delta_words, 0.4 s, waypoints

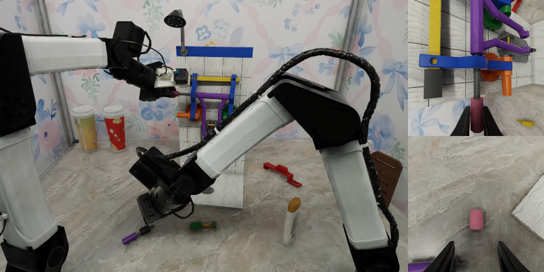R -128 437 534, -40 71 58, 81 -1 58, 51. L -95 180 736, 56 51 65, -8 82 -57, 14. Camera 484, 0 40 92, 100 -1 0

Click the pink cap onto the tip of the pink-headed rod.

R tipaway 0 close 1 L right 6 up 1 away 3 cw 1 tipright 1 close 14
